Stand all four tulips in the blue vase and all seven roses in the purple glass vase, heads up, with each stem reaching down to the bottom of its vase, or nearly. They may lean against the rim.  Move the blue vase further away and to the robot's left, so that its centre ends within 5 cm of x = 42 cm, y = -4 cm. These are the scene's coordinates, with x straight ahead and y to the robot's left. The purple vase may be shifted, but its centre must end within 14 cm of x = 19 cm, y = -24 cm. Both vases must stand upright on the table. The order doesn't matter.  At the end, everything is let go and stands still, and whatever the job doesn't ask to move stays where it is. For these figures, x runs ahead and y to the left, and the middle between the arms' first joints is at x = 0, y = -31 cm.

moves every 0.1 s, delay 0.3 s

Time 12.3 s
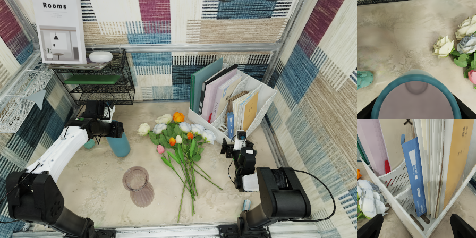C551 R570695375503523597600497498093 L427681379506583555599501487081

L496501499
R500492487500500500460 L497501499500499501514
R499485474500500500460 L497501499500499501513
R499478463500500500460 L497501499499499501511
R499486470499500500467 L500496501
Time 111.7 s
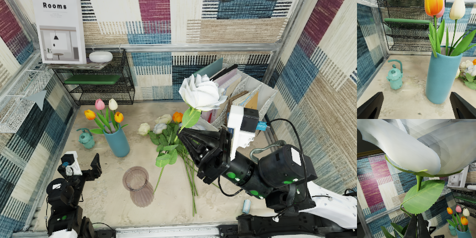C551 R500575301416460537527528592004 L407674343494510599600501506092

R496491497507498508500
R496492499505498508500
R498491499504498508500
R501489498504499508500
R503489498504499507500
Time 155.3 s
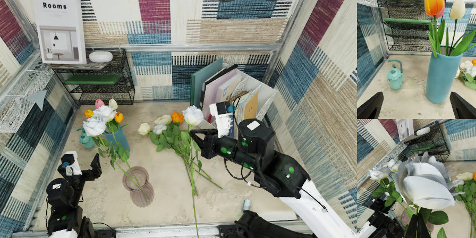C551 R512614328422521559560553560004 L407674343494510599600501506092

R501427474524494518500
R503427474524495518500
R504426473525495519500
R501429474524495518500
R500431474524496517500
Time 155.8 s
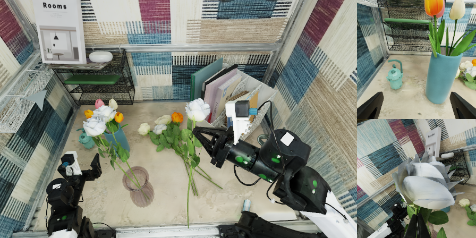C551 R513592315415491551542545579004 L407674343494510599600501506092

R499430474524497517500
R495436476525499517500
R490444480524501516500
R480469493520505513500
R473487504516507511500
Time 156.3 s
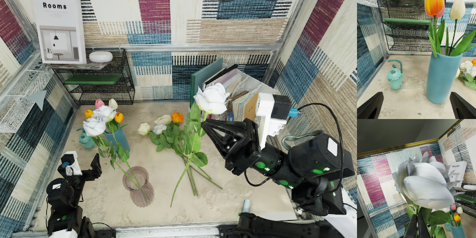C551 R514568302415460534525526593004 L407674343494510599600501506092

R476498508510507507500
R475504509506505504500
R478503509503503504500
R479506509502502503500
R479508509
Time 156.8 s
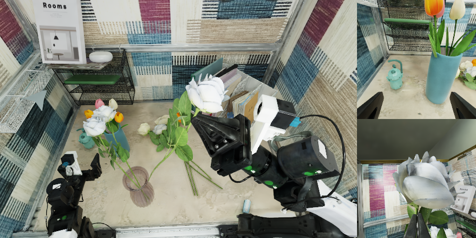C551 R507563300420447528526511596004 L407674343494510599600501506092

R479509508
R481508507
R482507506
R483507505
R482508505
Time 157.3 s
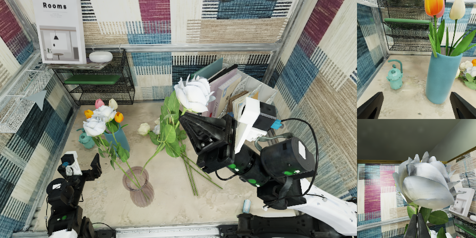C551 R502565302422445529527511596004 L407674343494510599600501506092

R481509505
R483508505
R486507504
R488505503
R488505502
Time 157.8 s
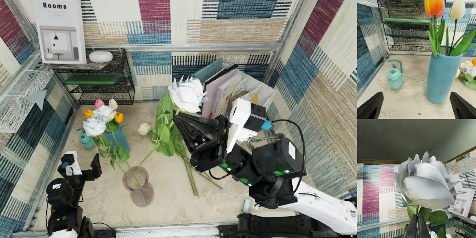C551 R500567303423444529528511595004 L407674343494510599600501506092

R488505502
R488505502
R491504501
R493504501
R495503501
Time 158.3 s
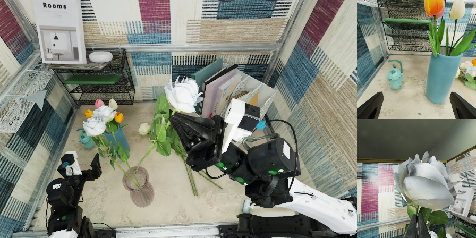C551 R499567304423444529528511595004 L407674343494510599600501506092

R498501500
hold
R503498499
R503498499
R503498499
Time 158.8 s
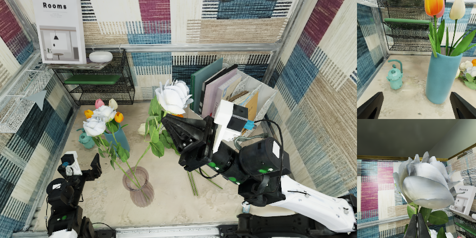C551 R495569305421446529528510596004 L407674343494510599600501506092

R503498499
R503498499
R502499499
hold
hold
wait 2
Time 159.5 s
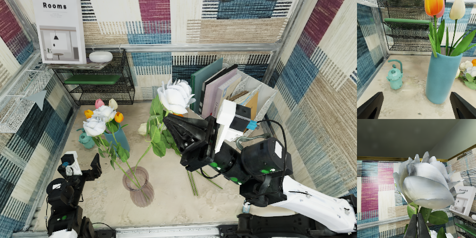C551 R496569304422445529528510596004 L407674343494510599600501506092

R487509502499500497500
R474517503499501493500
R466522503498501491500
R460526503498501490500
R457529503498502488500
R462527503499502489500
R466526503499502490500
R468525504499502490500
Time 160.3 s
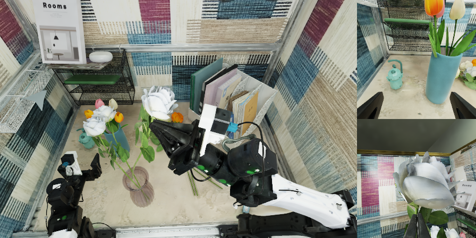C551 R484576304417453529527510596004 L407674343494510599600501506092

R470523504499501491500
R468526505499501489500
R468527506499501489500
R475520505499501491500
R474521505499501491500
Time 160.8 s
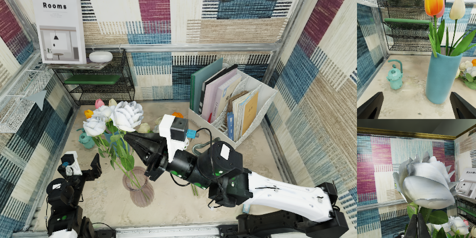C551 R472586305411464530528509595004 L407674343494510599600501506092

R473521506499502491500
R478515505499502493500
R477522506499501492500
R479527507499501492500
R481525507500501493500
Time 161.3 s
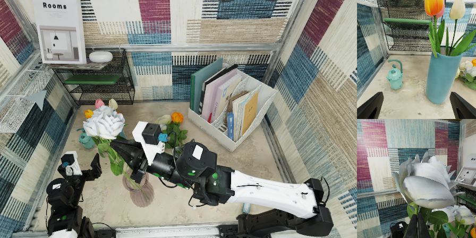C551 R461597307408476531530507595004 L407674343494510599600501506092

R480533508499501492500
R480538509499501491500
R480541510499502491500
R485531509500502493500
R488525507500501495500
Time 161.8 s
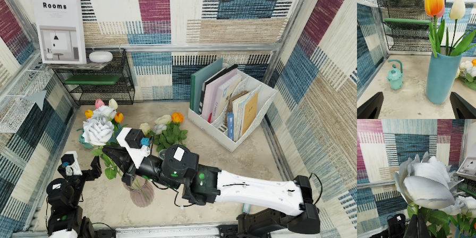C551 R455607309406485532531506595004 L407674343494510599600501506092

R491519507500501496500
R491518507500501497500
R490519506500501497500
R491518506500501497500
R492515505
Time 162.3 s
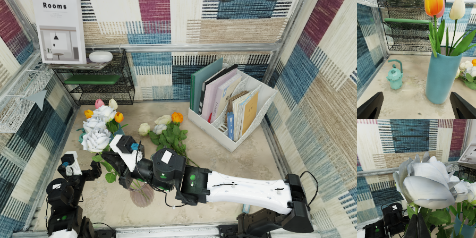C551 R451617311406493533532505594004 L407674343494510599600501506092

R493512505501501498500
R493511505
R493512505501501498500
R493511505
R494509505
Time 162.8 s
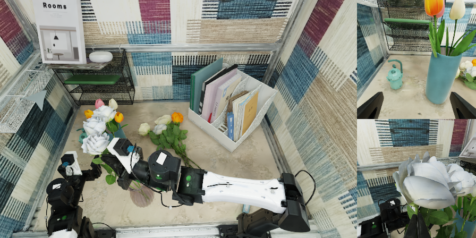C551 R449621311406497533533505594004 L407674343494510599600501506092

R496506504
R497505504
R497504503
R497504503
R497503503
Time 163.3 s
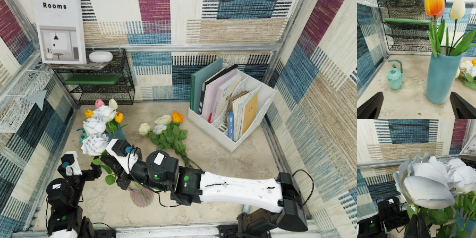C551 R448623312406498533533505594004 L407674343494510599600501506092

R498503502
R499502501
hold
hold
hold
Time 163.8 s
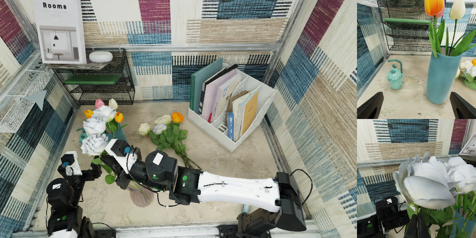C551 R448624313406498534534503594004 L407674343494510599600501506092

hold
hold
R500500500500500499516
R500500500500500499516
R500500500500500500511
hold
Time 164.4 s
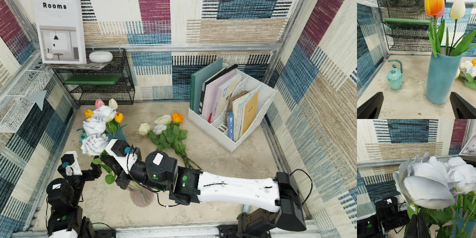C551 R448624313406498534534503594009 L407674343494510599600501506092

hold
hold
hold
hold
R514500495
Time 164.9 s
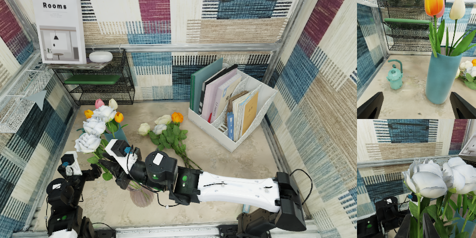C551 R448624313406498534534503594020 L407674343494510599600501506092

R528500490
R541498485
R536488487
R537485486500500503500
R538493485
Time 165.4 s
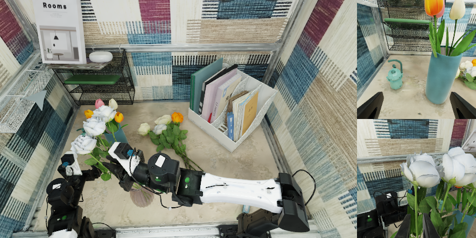C551 R453628311406501534534503594020 L407674343494510599600501506092

R542503483498500497500
R533507494493503492500
R522509506488506488500
R514522521485509483500
R513529530483511482500
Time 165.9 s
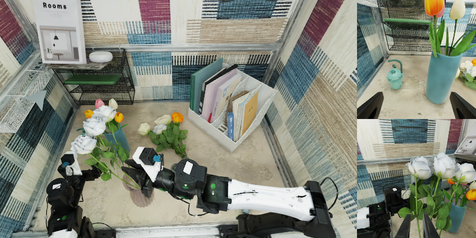C551 R468623306406498534534504594020 L407674343494510599600501506092

R512527527486510485500
R512529526486509486500
R513527526486509487500
R513521526488509489500
R514521526487508489500
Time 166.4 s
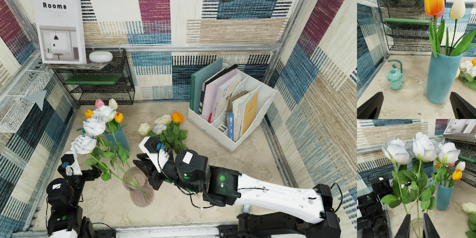C551 R471631315412521543545510589020 L407674343494510599600501506092

R513523526487508489500
R513521525487507490500
R513523525487507490500
R513524525487507490500
R512521524487507491500
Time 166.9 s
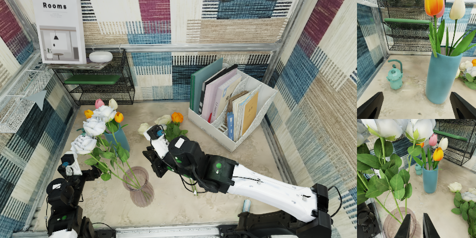C551 R477641330424540551560512579020 L407674343494510599600501506092

R512522525487508491500
R513523526487508490500
R514522525487508491500
R514523526487508491500
R514524525487508491500
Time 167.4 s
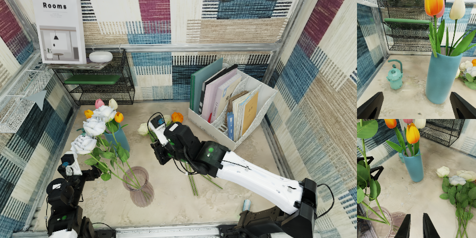C551 R482652344439559553572513568020 L407674343494510599600501506092

R514523526487508491500
R514524526487508491500
R515525526487508491500
R516526526487509491500
R511518515489506494500
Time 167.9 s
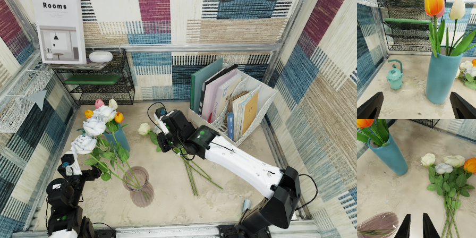C551 R486661356452571551580512558020 L407674343494510599600501506092

R511518515490506494500
R512518517489507493500
R514522524488508492500
R513519517490507494500
R515523515489507493500
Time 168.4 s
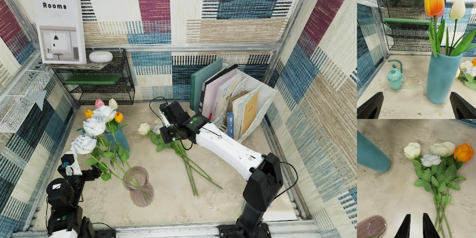C551 R490670367464581546586510549020 L407674343494510599600501506092

R516522515489507493500
R516524524489509493500
R515521516491507494500
R516523514490508493500
R516523514490508493500
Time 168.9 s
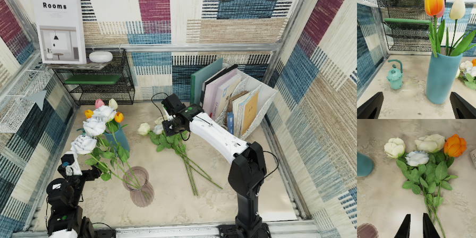C551 R495678379475588541591507540020 L407674343494510599600501506092

R516523520490509493500
R517522514491508493500
R519522510491507493500
R516517505492506494500
R513513506494505495500
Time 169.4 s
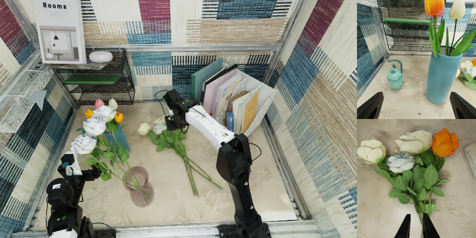C551 R499688389484593534595504531020 L407674343494510599600501506092

R513513505494505495500
R513513503494505495500
R511511501495505496500
R510510500495504496500
R510508499495504496500
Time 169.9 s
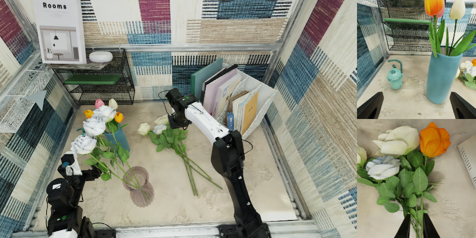C551 R502693393489595531596502527020 L407674343494510599600501506092

R509508501496504496500
R510509500495504496500
R509508498496504496500
R508506496496503497500
R507504494496503497500
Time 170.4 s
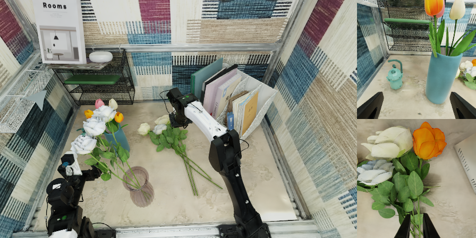C551 R503696396492595529597501524020 L407674343494510599600501506092

R506504494496502497500
R506504494496502497500
R506503494497502497500
R505503495497502498500
R504502496498502499500
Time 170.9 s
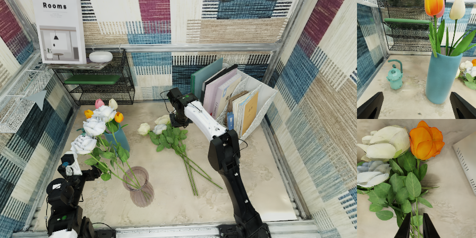C551 R504696396493596528597500523020 L407674343494510599600501506092

R502502498
hold
hold
hold
hold
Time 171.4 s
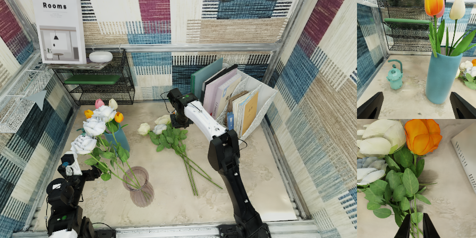C551 R505697395495596526598499521020 L407674343494510599600501506092

R498516500500498500500
R496529500
R495537499500497500500
R493522503503496501500
R490513508505496503500
R490510508506497503500
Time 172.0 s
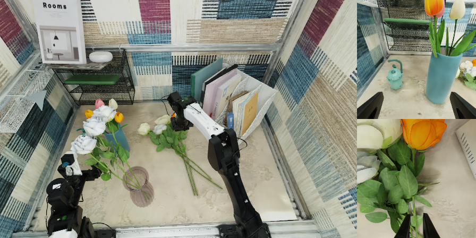C551 R507706393498598521598497521020 L407674343494510599600501506092

R492512506505497502500
R494513503503497502500
R494508504504497502500
R494506504504497502500
R494506503503497502500
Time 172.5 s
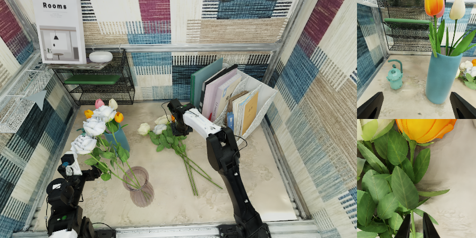C551 R506714394497597523598498522020 L407674343494510599600501506092

R495504503503497501500
R494504503502497501500
R495506501502497501500
R496505500501497501500
R496505499501497500500
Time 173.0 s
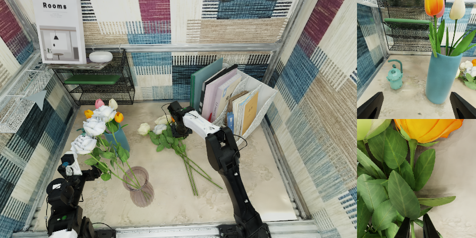C551 R505717394496597525598499522020 L407674343494510599600501506092

R496502500501497500500
R496502500501497500500
R497502500501497500500
R496502500501497500500
R497502500
R498501499
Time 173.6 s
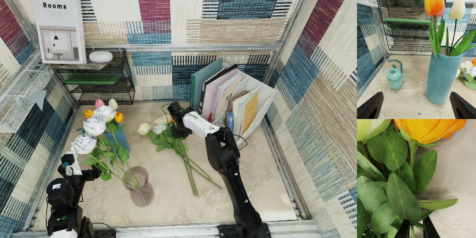C551 R505718395496597525598499522020 L407674343494510599600501506092

R498501499
R498501498
R498499499
hold
hold
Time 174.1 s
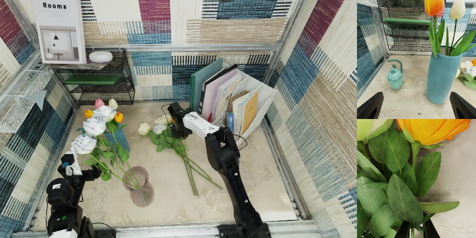C551 R505718395495596526597498524020 L407674343494510599600501506092

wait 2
R500499500500500501495
R500499500500500501495
R500499500500500501494
R500499500500500501494
R500498500500500501495
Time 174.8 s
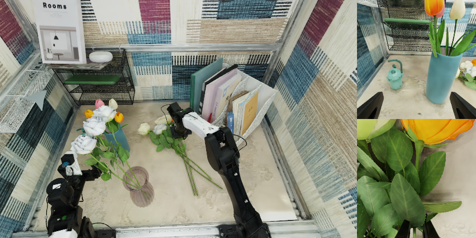C551 R505719395495596526597498524016 L407674343494510599600501506092

R500498500500500501495
R500498501500500500495
R500498500500500500495
R500498501
R500498501
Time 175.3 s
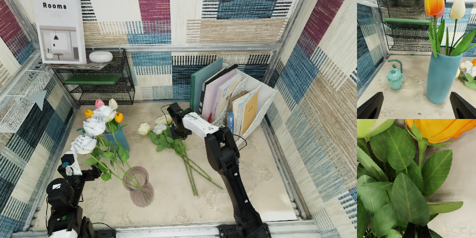C551 R505719394495597526597499525005 L407674343494510599600501506092

R500498500
R500498500500500500507
R500498500
R500498500
R500498500
R500474501
R500450501
R499431500504500504500
R501427495506499506500
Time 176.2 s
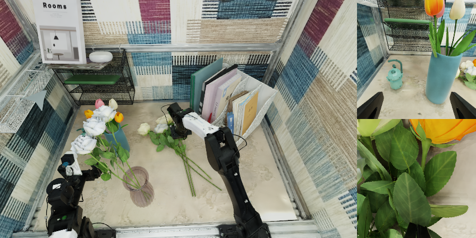C551 R505718394495597525597499525004 L407674343494510599600501506092

R505429481508498510500
R504423476512497515500
R503421470516496518500
R500421471519496521500
R497426471520495521500
